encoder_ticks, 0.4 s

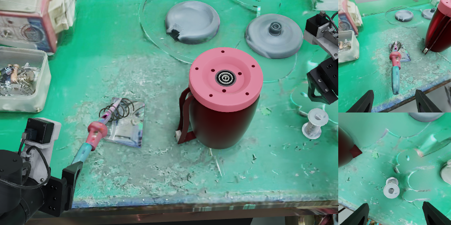R joints -1 139 149 -85 -8 -32, 515 -290 145, 24 15 -96, 54 -84 0, 80. L joints -21 62 40 -11 -1 -1, 331 195 180, 80 -27 -54, -33 -95 0, 61. Camera -2 3 855, 54 2 -84, 1 -100 -1
2042,3635,3742,1083,1956,1679,80,1813,2748,2505,1929,2036,2035,61

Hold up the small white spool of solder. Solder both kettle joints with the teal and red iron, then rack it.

2044,3681,3783,1021,1959,1680,80,1809,2718,2521,1858,2030,2038,62
